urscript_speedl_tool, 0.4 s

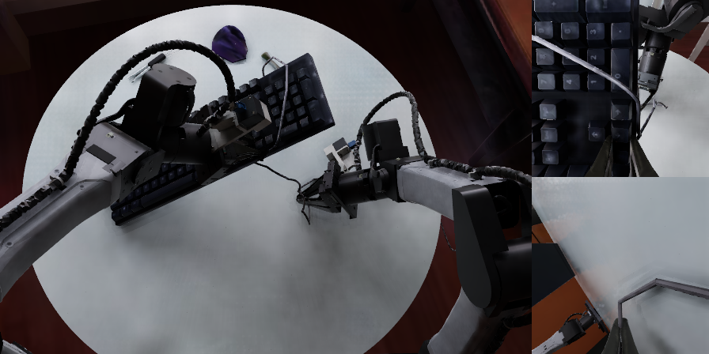R 114 844 299, -79 61 2, 58 76 -28, 2. L 12 676 321, 79 57 23, 26 2 -96, 17. Camera 868, 5 93 37, 100 -5 0

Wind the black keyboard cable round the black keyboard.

speedl(in_tool([0.144, -0.008, -0.005, -0.02, 0.01, -0.10]), a=5) # right
rq_move(255) # right
speedl(in_tool([-0.026, 0.074, 0.016, -0.28, -0.15, 0.20]), a=5) # left
rq_move(255) # left
